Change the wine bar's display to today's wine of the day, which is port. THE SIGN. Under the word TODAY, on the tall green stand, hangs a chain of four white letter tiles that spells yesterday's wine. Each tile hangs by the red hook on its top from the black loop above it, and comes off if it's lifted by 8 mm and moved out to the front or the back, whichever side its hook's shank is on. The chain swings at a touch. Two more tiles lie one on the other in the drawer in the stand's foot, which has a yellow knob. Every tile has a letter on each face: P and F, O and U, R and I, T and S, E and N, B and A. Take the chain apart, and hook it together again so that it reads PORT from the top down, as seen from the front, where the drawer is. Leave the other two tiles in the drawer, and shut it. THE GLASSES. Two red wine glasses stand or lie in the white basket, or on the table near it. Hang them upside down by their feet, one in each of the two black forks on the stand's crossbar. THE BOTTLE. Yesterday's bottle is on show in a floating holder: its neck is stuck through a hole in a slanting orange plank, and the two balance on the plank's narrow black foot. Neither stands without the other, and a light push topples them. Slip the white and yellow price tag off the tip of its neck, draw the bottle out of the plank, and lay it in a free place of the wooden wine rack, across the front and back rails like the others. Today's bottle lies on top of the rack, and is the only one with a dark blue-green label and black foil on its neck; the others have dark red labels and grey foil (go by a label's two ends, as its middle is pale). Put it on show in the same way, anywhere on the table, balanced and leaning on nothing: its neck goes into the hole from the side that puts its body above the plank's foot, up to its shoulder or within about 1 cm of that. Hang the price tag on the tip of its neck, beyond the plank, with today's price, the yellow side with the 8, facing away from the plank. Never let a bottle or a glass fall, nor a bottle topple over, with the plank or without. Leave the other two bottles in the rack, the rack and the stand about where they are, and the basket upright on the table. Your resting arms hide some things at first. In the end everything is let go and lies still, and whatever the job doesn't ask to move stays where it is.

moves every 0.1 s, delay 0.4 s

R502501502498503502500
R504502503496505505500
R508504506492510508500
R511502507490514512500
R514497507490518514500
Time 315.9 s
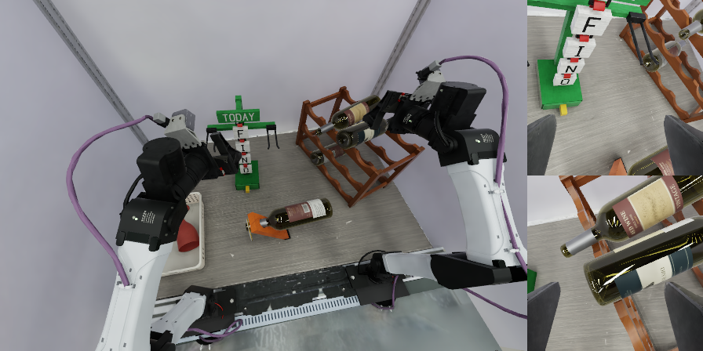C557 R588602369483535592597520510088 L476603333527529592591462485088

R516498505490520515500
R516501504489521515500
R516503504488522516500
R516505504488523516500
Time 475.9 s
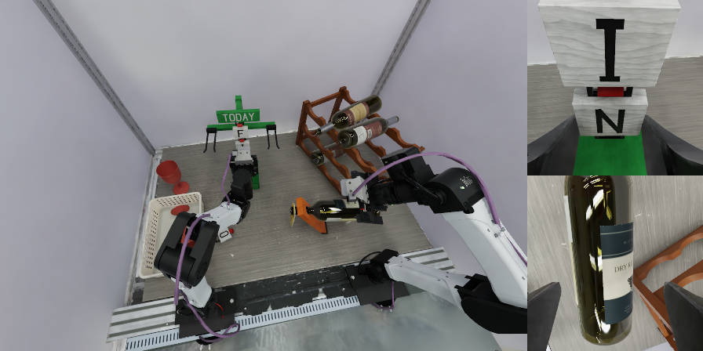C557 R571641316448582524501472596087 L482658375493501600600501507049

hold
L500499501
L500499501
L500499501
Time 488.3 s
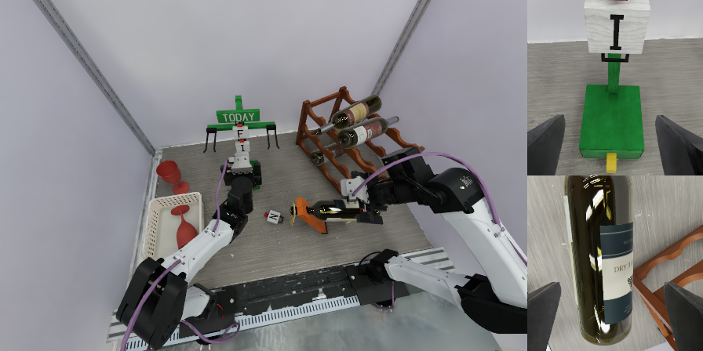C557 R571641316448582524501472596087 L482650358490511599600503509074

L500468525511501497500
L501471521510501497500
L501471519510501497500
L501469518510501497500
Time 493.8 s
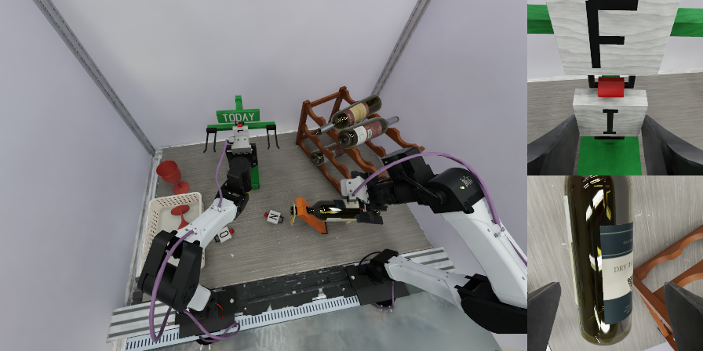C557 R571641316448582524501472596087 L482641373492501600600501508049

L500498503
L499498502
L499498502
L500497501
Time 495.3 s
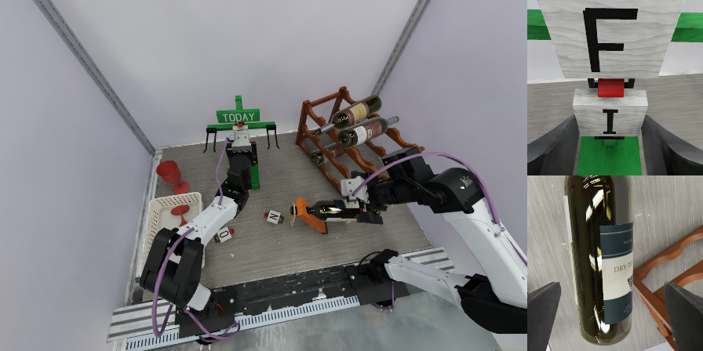C557 R571641316448582524501472596087 L482641375492501600600501508049

L500495501
L500495502
L500495502
L500495502
L500495501
L500495501
L500495501
L500494501
L500494501
L499494501
L499495501
L499496501
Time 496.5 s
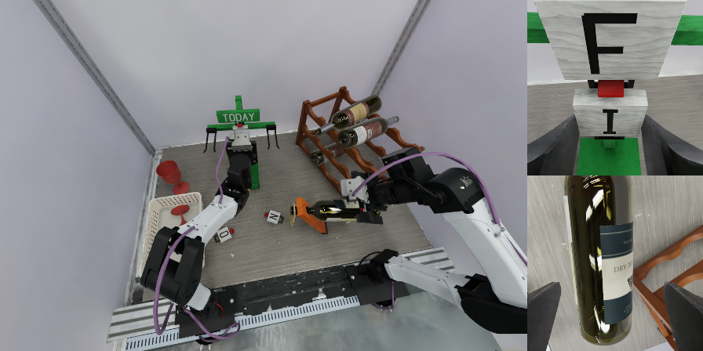C557 R571641316448582524501472596087 L482641375493501600600501507049

L499496501
L499496501
L499496500
L500497500
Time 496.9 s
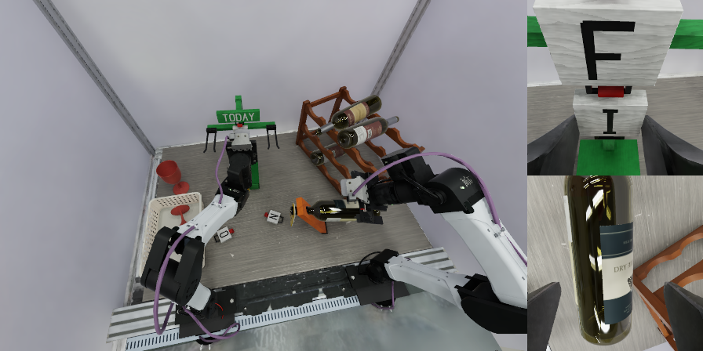C557 R571641316448582524501472596087 L482640376493501600600501507049

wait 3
L500498500
L499498500
L499498500
L499498499
L499498499
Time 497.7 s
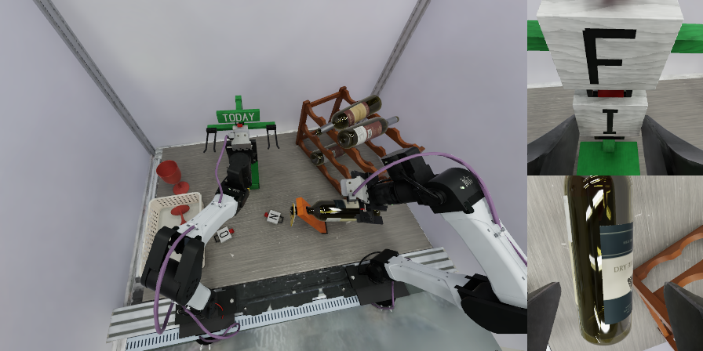C557 R571641316448582524501472596087 L482639376492500600600500508049

L499498500
L499498500
L499498500
hold
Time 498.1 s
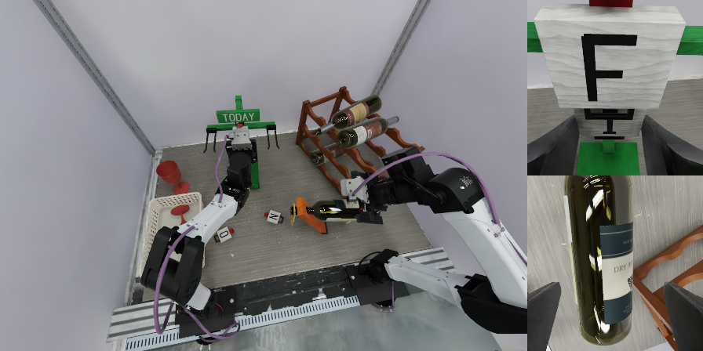C557 R571641316448582524501472596087 L482639376492500600600500508049

hold
hold
hold
hold
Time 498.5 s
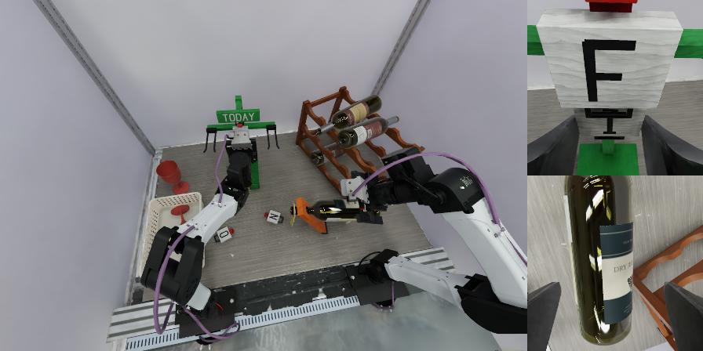C557 R571641316448582524501472596087 L482639376492500600600500508049

hold
L500506500
L500511501
L500516502
L500522503
L500526501
L500531497
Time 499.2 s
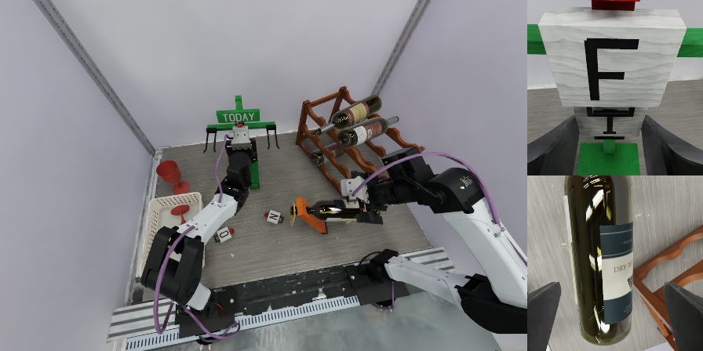C557 R571641316448582524501472596087 L481639376492500600600500508049

L501528486
L502521477
L503515470
L504504464
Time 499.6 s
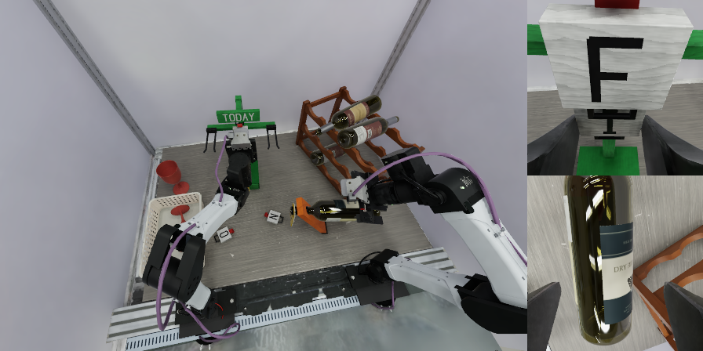C557 R571641316448582524501472596087 L481641377492499600600500508049

L505494462503500498500
L506493461503500497500
L504506461495499496500
L504520459488498495500
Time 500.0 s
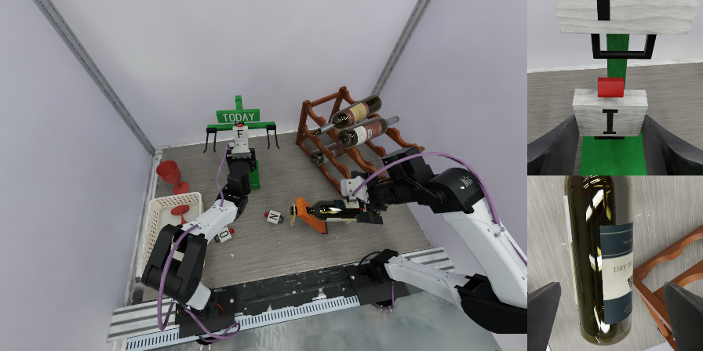C557 R571641316448582524501472596087 L480649371492504600600502508049

L503534460480498493500
L503547460474497493500
L502557461469497493500
L502561461466497494500
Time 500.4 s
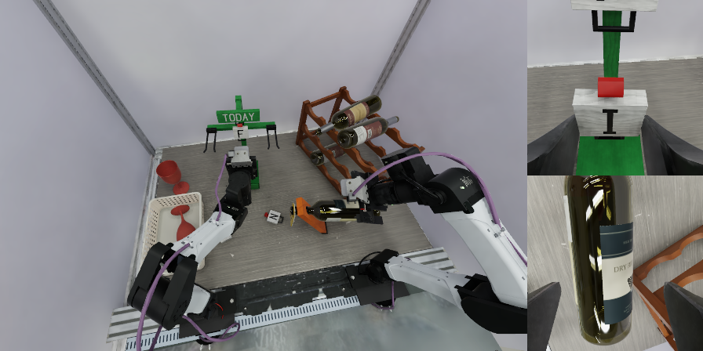C557 R571641316448582524501472596087 L482645361493503600600499507049

L503557460466496494500
L505546461468496493500
L507538460470496492500
L508537459470496492500
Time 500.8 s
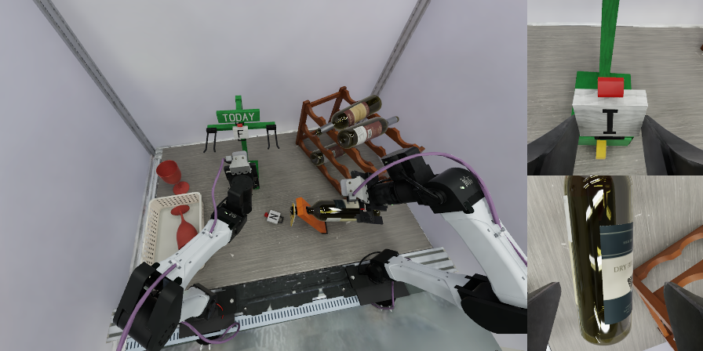C557 R571641316448582524501472596087 L484655352493526596599493509049

L508538457469496492500
L509539455468496493500
L509540454467496494500
L510542453466496495500
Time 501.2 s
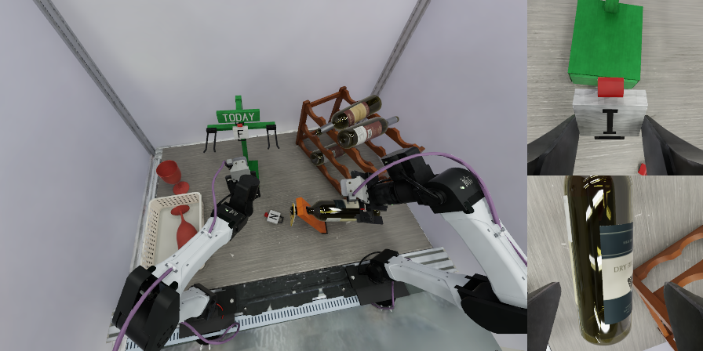C557 R571641316448582524501472596087 L485665343492551585598490516049

L510542451465495496500
L510539450465495496500
L510536449466494496500
L510534449466494496500
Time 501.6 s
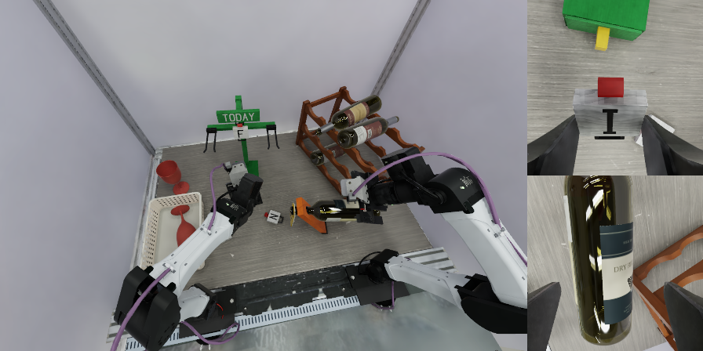C557 R571641316448582524501472596087 L487671334494572570596486522049

L510533448466494497500
L511532448466494497500
L511532449467494498500
L511532450468494498500
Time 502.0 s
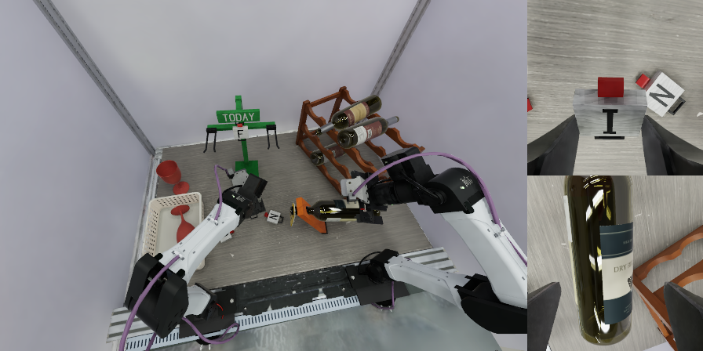C557 R571641316448582524501472596087 L491680322497590544594487532049

L509533455471495499500
L507533461476496500500
L504526469482497501500
L501525474487498502500
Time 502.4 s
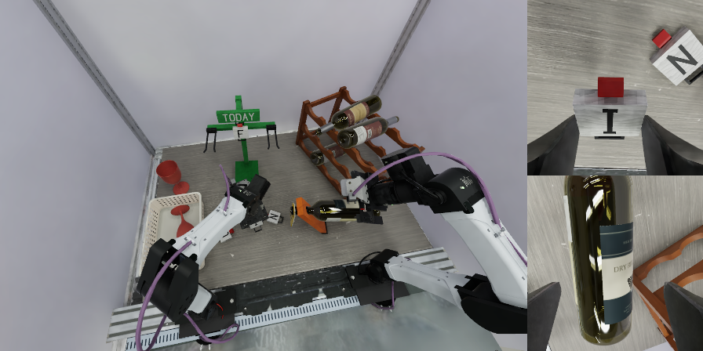C557 R571641316448582524501472596087 L494686313500598522592491539049

L498526477490499503500
L496528479491500504500
L495529480491500504500
L495524482492501504500
